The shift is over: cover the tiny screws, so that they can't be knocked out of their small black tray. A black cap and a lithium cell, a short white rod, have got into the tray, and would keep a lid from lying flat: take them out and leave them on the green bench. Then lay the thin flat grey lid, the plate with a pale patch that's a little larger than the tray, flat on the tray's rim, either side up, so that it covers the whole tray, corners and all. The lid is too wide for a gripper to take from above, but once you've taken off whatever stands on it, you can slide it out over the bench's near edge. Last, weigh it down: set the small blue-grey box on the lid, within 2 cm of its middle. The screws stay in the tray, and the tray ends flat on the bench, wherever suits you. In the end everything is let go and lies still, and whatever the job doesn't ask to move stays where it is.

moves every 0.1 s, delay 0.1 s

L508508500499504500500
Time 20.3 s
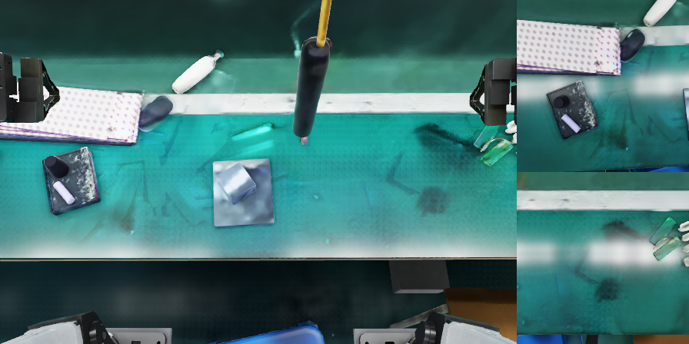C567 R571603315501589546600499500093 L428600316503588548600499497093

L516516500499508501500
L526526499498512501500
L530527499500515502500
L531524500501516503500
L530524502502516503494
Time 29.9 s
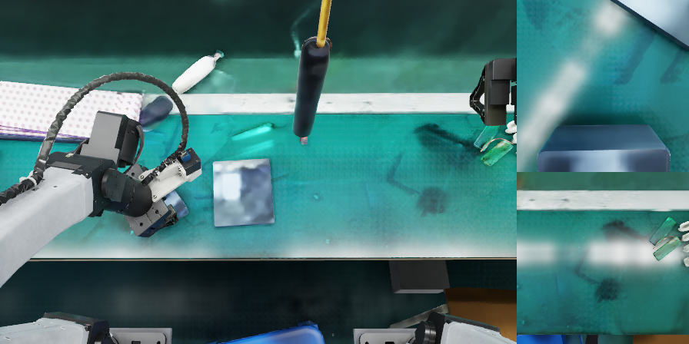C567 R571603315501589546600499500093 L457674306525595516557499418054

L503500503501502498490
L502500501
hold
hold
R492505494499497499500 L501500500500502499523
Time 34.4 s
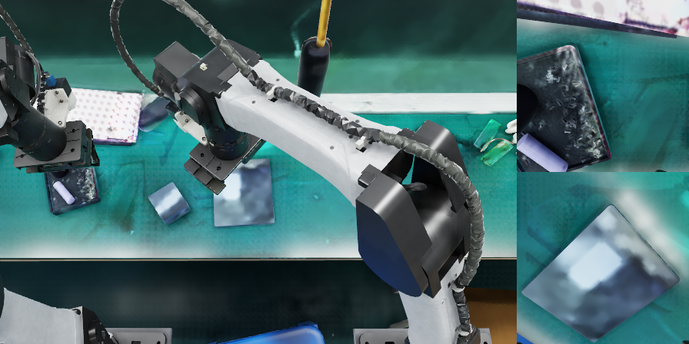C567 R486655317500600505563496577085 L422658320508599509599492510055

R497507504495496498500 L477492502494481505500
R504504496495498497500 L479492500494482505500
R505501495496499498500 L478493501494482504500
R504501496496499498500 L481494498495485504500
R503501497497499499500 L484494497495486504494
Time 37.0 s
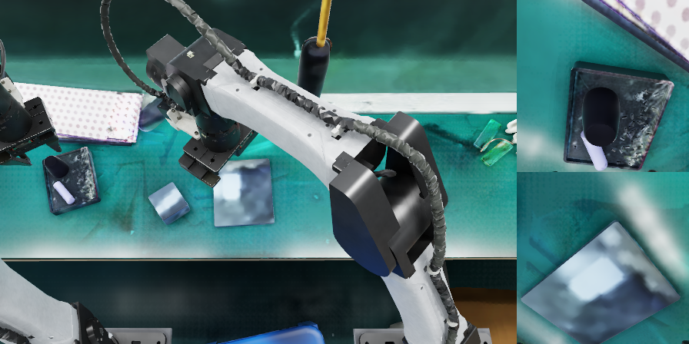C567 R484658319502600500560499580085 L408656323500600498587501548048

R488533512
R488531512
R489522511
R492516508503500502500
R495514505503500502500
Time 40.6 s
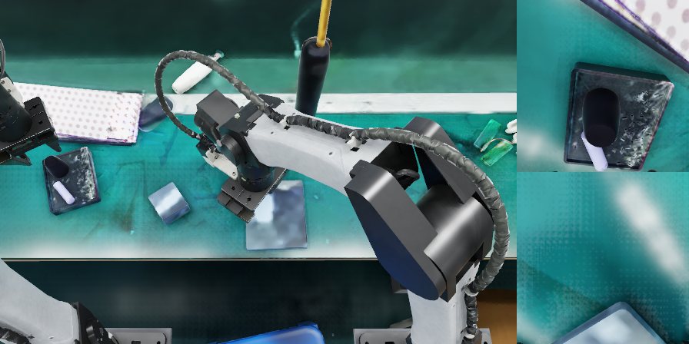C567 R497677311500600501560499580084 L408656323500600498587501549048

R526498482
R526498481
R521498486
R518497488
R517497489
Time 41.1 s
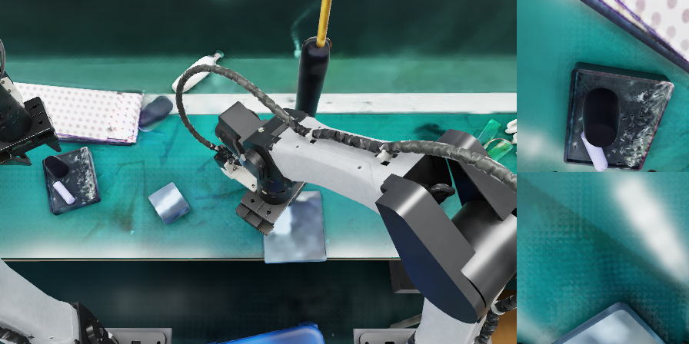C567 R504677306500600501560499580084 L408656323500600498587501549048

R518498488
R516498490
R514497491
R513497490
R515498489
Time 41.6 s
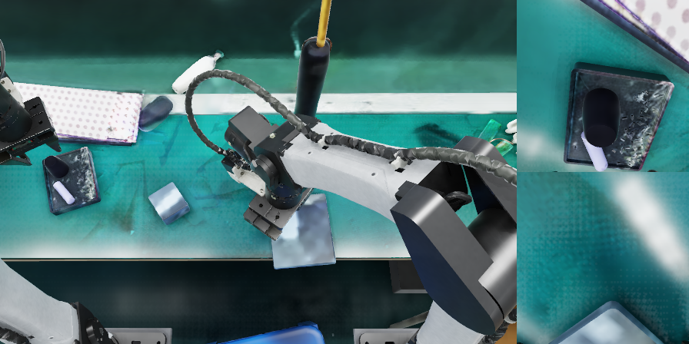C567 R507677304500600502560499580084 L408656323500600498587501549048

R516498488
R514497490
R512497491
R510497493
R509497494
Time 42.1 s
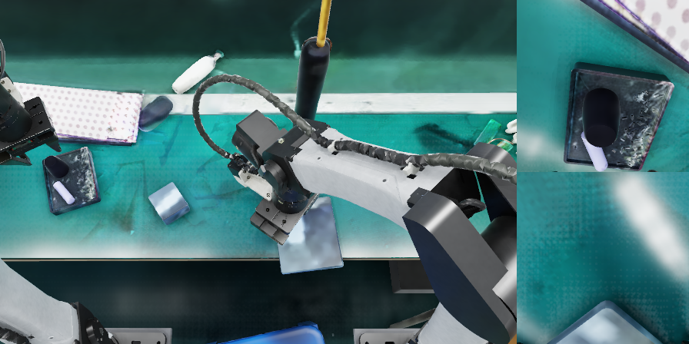C567 R509677302500600501560499580084 L408656323500600498587501549048

R508497494
R509497494
R508497494
R506497495
R502498498
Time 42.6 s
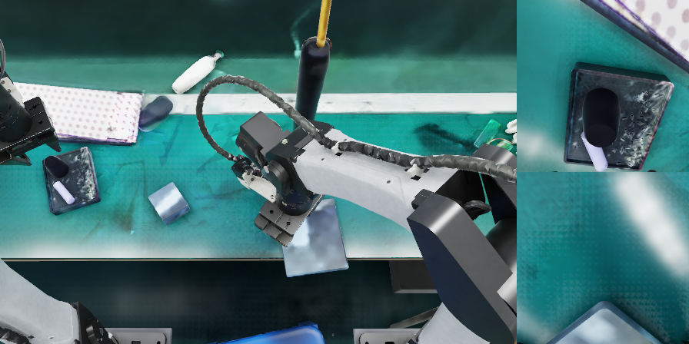C567 R511677301502600500560499580084 L408656323500600498587501549048

R499497501
R497498503
R496498503
R496498503
R496498503
R496498503
R497498503
R497499503
R497499503
R497499503
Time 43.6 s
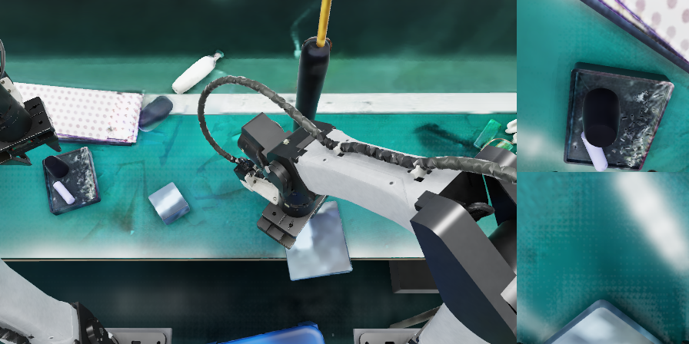C567 R512676300503600499560499580084 L408656323500600498587501549048

R498499502
R498499502
R498499502
R499499502
R499499502
R499499502
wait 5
R495497504
R491494509
R491476509
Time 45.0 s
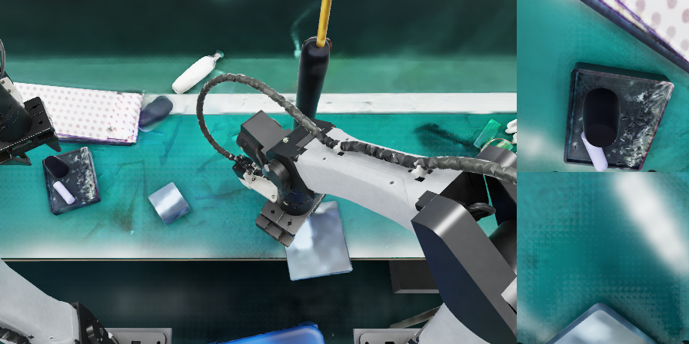C567 R511675302501600501560499580084 L408656323500600498587501549048

R496465503
R508470482501498495492
R517478464505497492492
R521487457506496491495
R521498456509496490493
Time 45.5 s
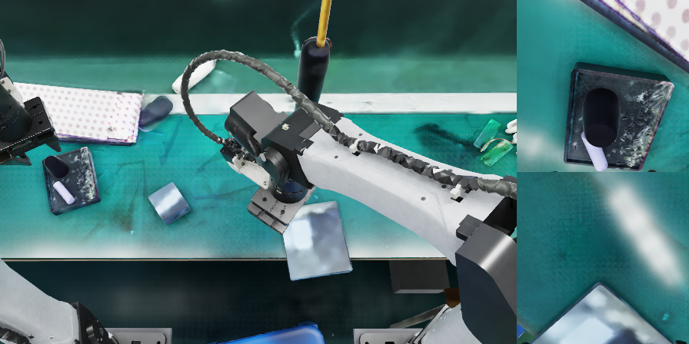C567 R508662301499600509557493582077 L408656323500600498587501549048

R523508459511497489493
R523512461512498489500
R521509464516498490494
R519508468521498491494
R519508470524497490493
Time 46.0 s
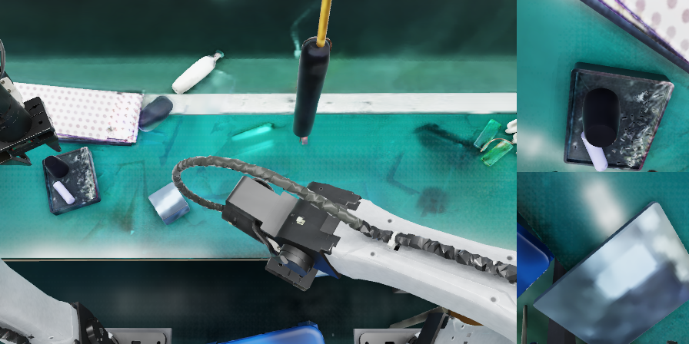C567 R515663283507597524547476585067 L408656323500600498587501549048

R520507476525497490500
R519505485526499490500
R520503490527499490500
R519502494528499490500
R521502497528498489500
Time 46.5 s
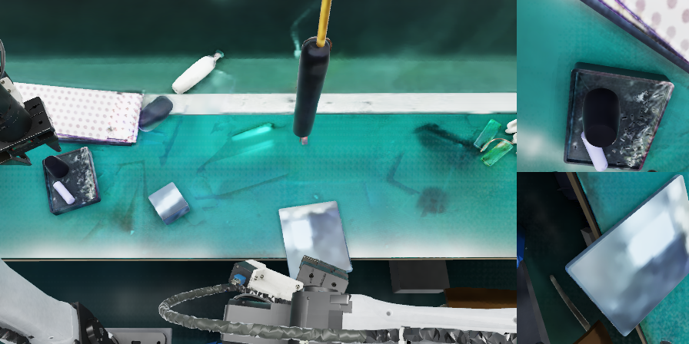C567 R517664272510586551534449579062 L408656323500600498587501549048

R521502500529498488495
R520499503529497488495
R518498504530496489500
R518496505530495489500
R517496506530494489500
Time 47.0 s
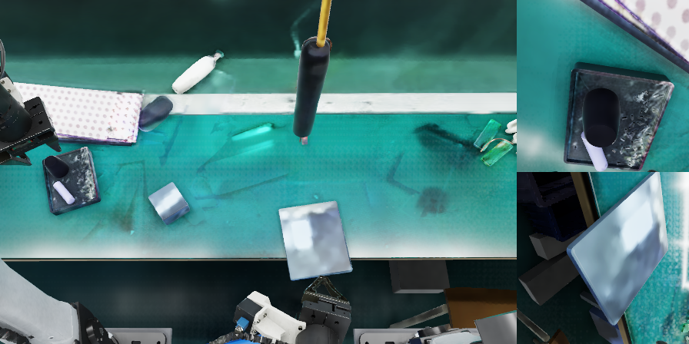C567 R520667268513566574521425563058 L408656323500600498587501549048

R517495506530494490500
R515496506531493490500
R514496505531493490500
R512500505530494491500
R509502505527495494500
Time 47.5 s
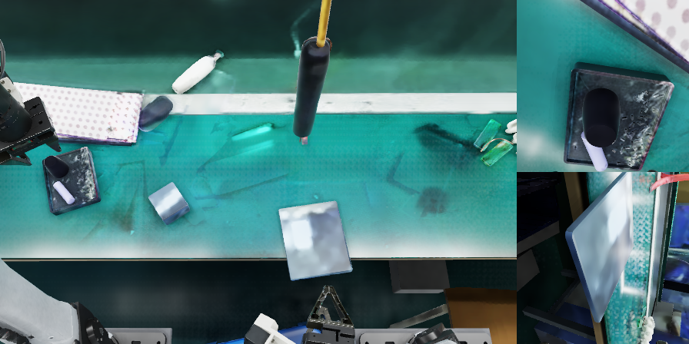C567 R524670268512537592506407536058 L408656323500600498587501549048

R505502504523496496500
R504499506518497497500
R504496507514497497500
R504495508512497496500
R505495509511498494500
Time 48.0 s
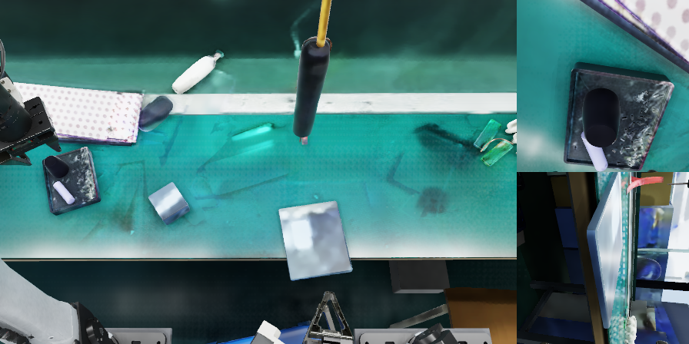C567 R525675268510518598506402518058 L408656323500600498587501549048

R505496509511498493500
R506496509510498492500
R506494509509498492500
R506491508508498492500
R506489506507499493500
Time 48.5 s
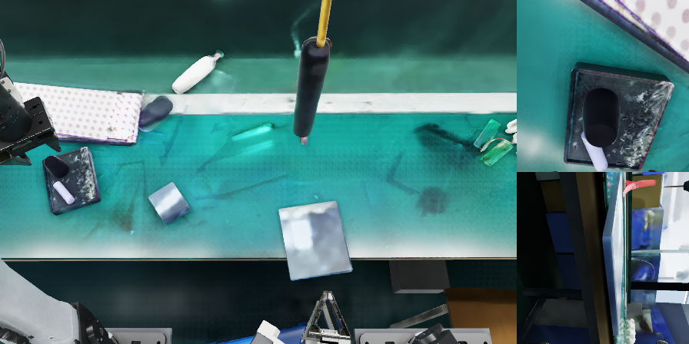C567 R524678269509513599507401512058 L408656323500600498587501549048

R506489505506499492500
R507489505506499491500
R508488506506499491500
R506490505505499492500
R505491504504499494500
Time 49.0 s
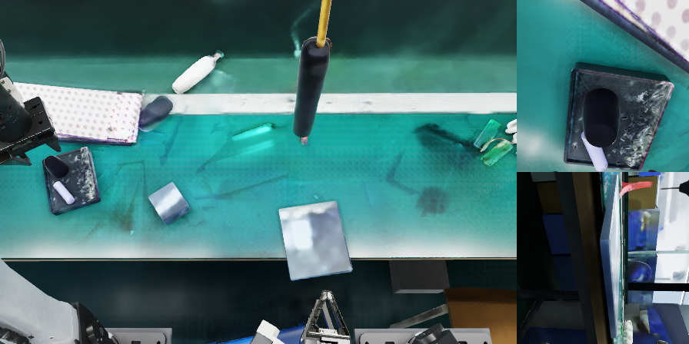C567 R524677270509510599506401510058 L408656323500600498587501549048

R504494502503499496500
R502497501
hold
hold
hold
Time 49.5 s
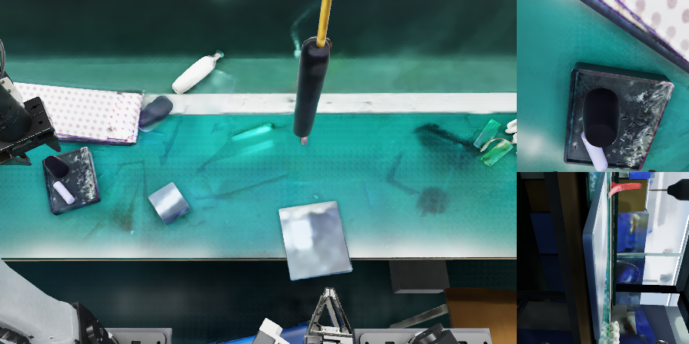C567 R525675271508506599501400506058 L408656323500600498587501549048

hold
L498510501
L497518502
L497519501
L499521499
L500519499
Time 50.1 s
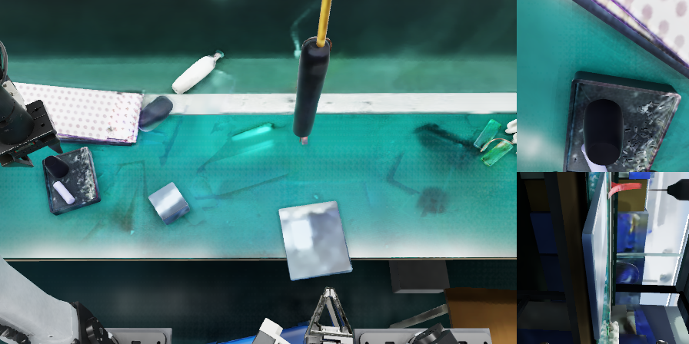C567 R525675271508506599501400506058 L407659324500600499587501549048

L500518498
L500517498
L500514498
L500513499
L500513499
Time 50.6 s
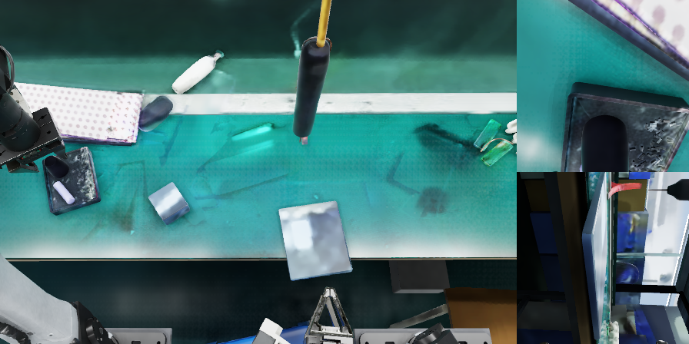C567 R525675271508506599501400506058 L407664324500600499587501549048

L500514499
L500513499
L501510498
L501507498
L501505497
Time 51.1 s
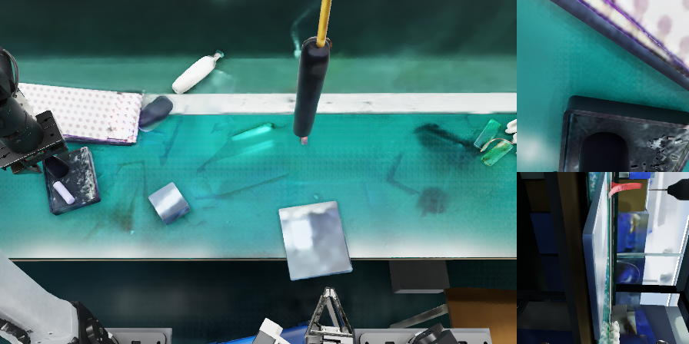C567 R525675271508506599501400506058 L406667324500600499587500549048

L501505496
L502505496
L502505496
L501504496
L501503498
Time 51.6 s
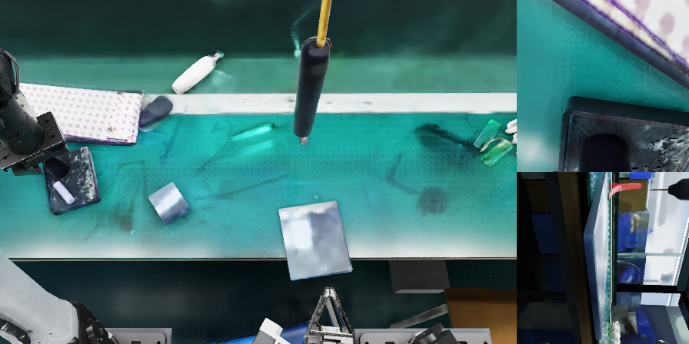C567 R525675271508506599501400506058 L406668324500600499587501549048

hold
hold
L500500500500500500460
L500500500500500500460
L500500499500500500470
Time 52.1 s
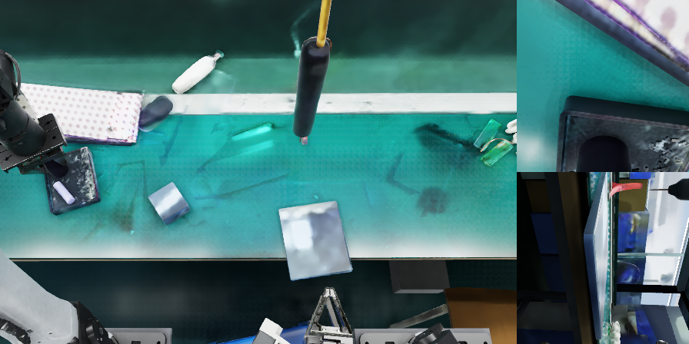C567 R525675271508506599501400506058 L407669324500600499587500549030

L500500499500500500470
L500499500500500500470
hold
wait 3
L500488501
L500478500
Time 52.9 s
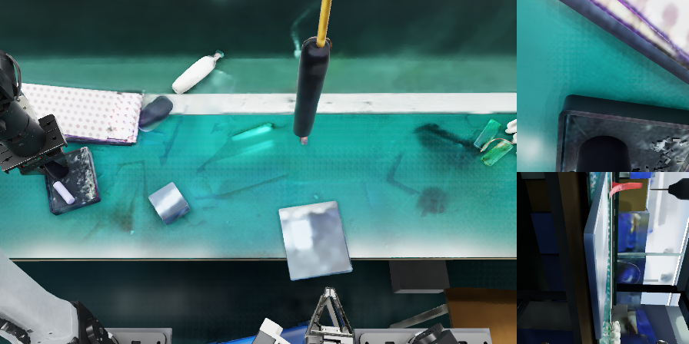C567 R525675271508506599501400506058 L407669323501600498587500549031

L486473496501497500490
L473473490501494500490
L473477487501494500490
L471486486501494500490
L473493487501496501490
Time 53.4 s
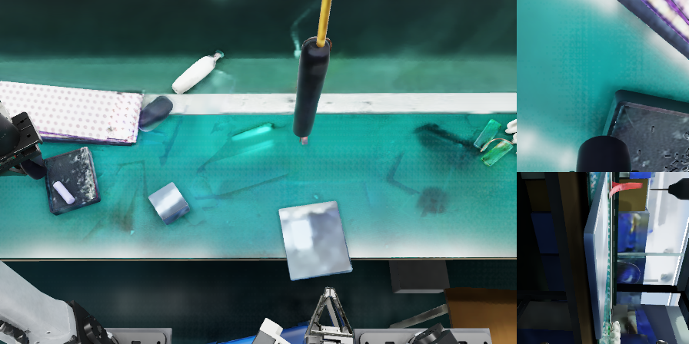C567 R525675271508506599501400506058 L398664321501600497584500555031

L472496489502496501490
L477497492502497501490
L487504497
L495510502
L499514502
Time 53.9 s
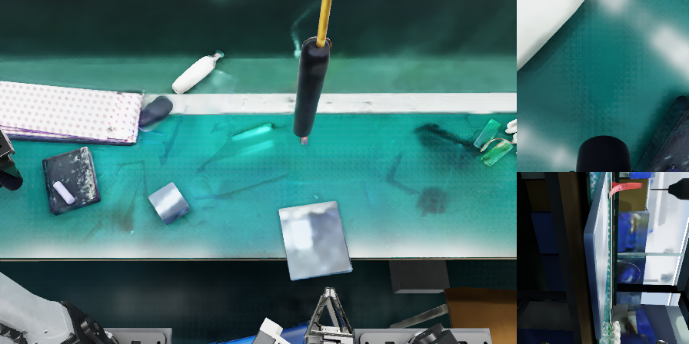C567 R525675271508506599501400506058 L390664316501600498580500560031

L501516501
L500514501
L499510502
L499509503
L499509502
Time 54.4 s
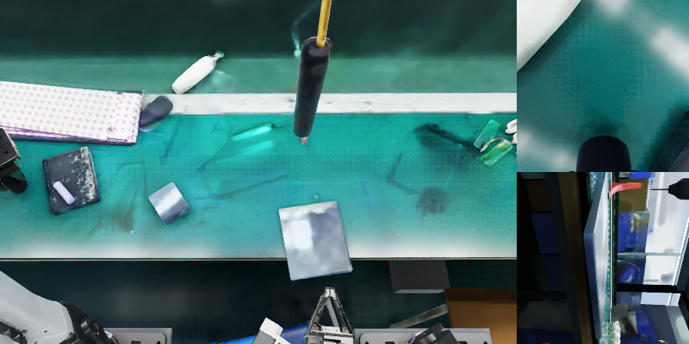C567 R525675271508506599501400506058 L390668316501600499581500559031

L500511502
L500512501
L500509501
L500505501
L500503501
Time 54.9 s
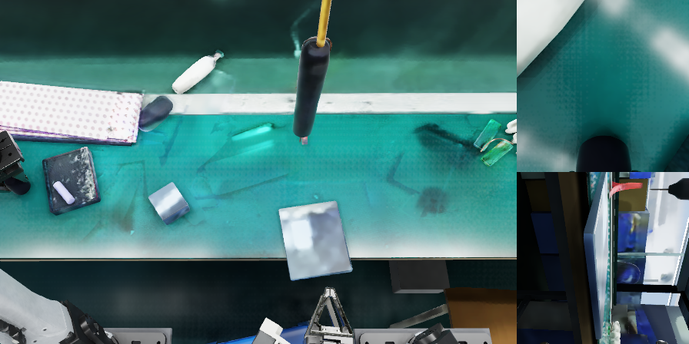C567 R525675271508506599501400506058 L389671317501600499581500559031

L501502501
L501503500
L501503500
L501502500
hold
hold
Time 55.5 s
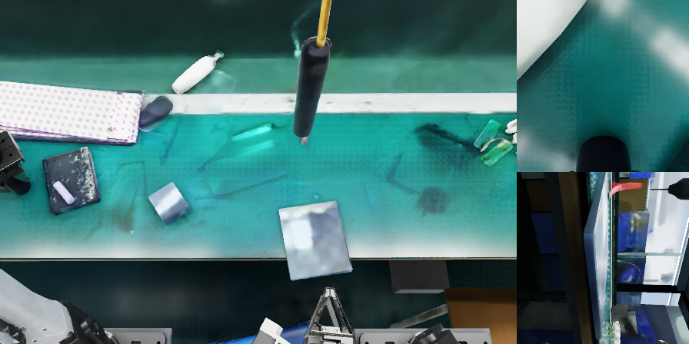C567 R525675271508506599501400506058 L389672317501600499581500559031

hold
L501501500500500500522
L501501500500500500522
L501500500500500500520
hold
hold
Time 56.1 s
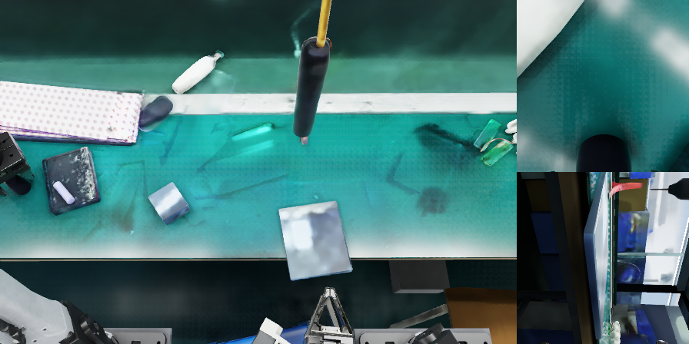C567 R525675271508506599501400506058 L389672317501600499581500559051

hold
L498489502
L497478503
L509465501500498500495
L521456498500496500495
L534463491500494500487
L538470491500493501490
L535481490500492500494
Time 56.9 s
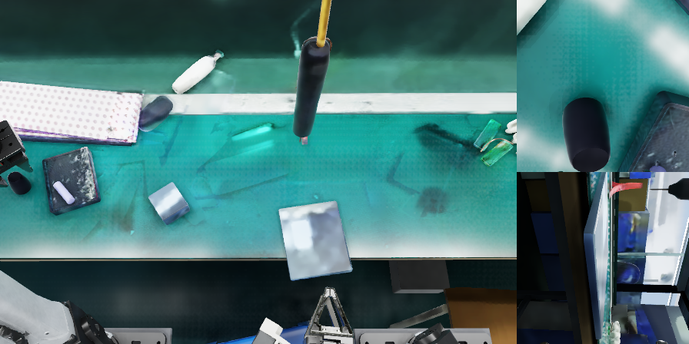C567 R525675271508506599501400506058 L395663317501600499580500560040

L529490488499491499500
L522493490500492500500
L518491493501493500495
L515490495502494501495
L512490497502494501500
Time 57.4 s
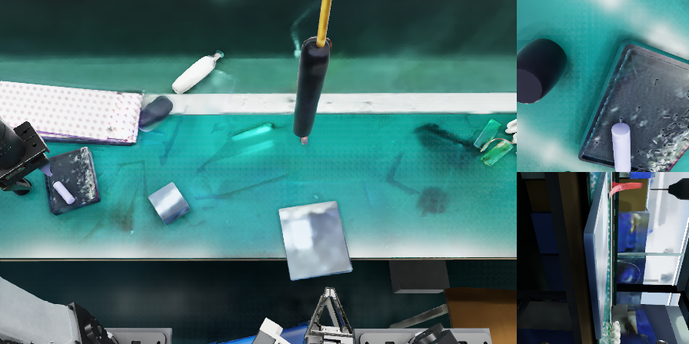C567 R525675271508506599501400506058 L405661314501600498577501564034

L511492496501495501500
L511492497501496500500
L511492496501496500500
L510491495501496500500
L508491496501497501500
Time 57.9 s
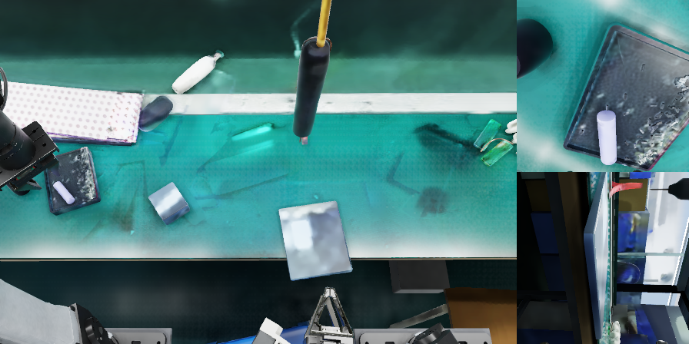C567 R525675271508506599501400506058 L409661314501600498575501566033

L505492497501497501500
L504493497
L502493496
L502493497
L502492497
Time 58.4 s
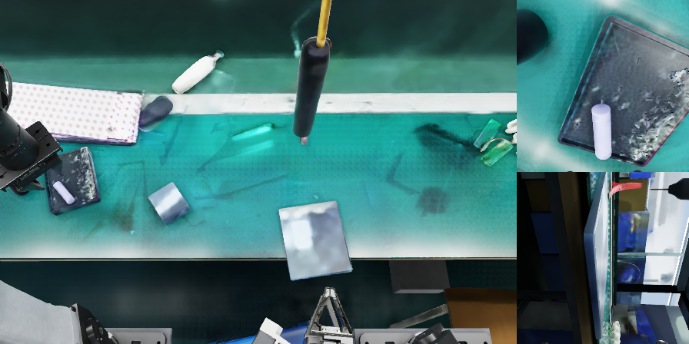C567 R525675271508506599501400506058 L410660314501600498574501568033

L502493497
L501496498
L500499498
hold
hold
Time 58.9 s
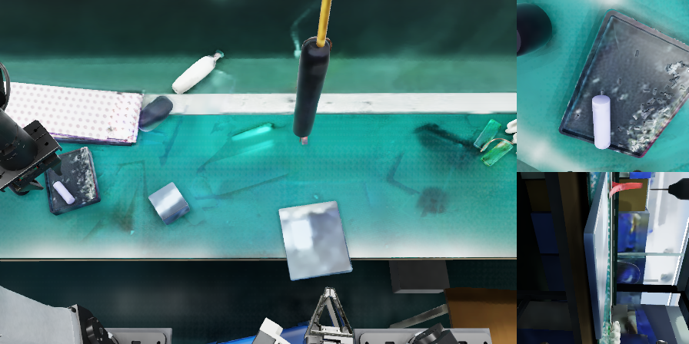C567 R525675271508506599501400506058 L411658313500600499573500569033

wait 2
L501511498
L502519495
L501518497
L499516503503499501500
L497514508505499501500
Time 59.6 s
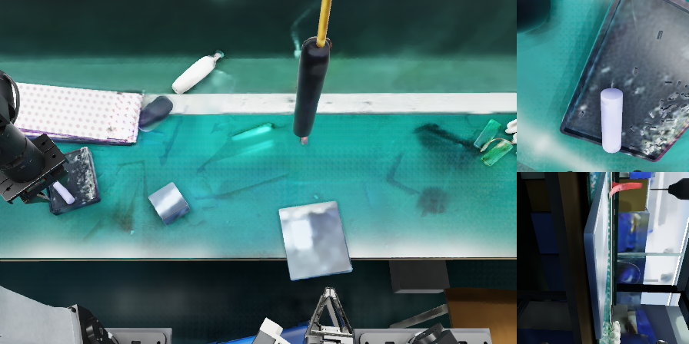C567 R525675271508506599501400506058 L412663310502600495573502569033

L498516507504499501500
L498514507503500501500
L497512508503500501500
L497512508
L498513507
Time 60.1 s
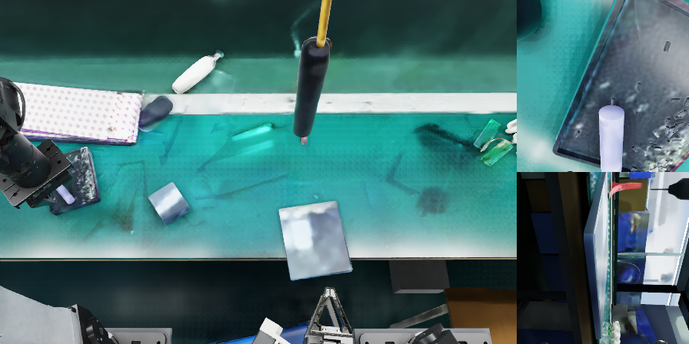C567 R525675271508506599501400506058 L412667310501600498572501569033

L498514507
L498514506
L498511506
L498508505
L498506505
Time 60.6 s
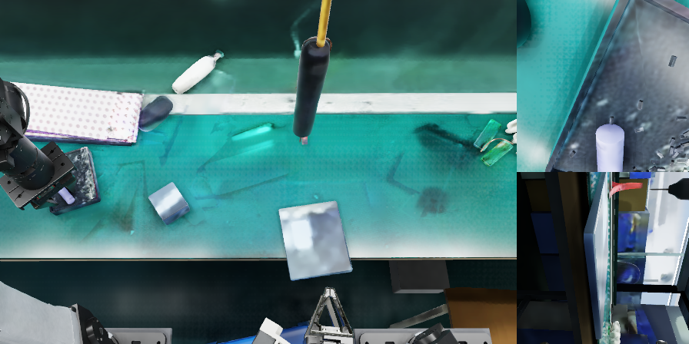C567 R525675271508506599501400506057 L412670311501600498572501569033

L499505504
L499505503
L499505503
L499505502
L499503502
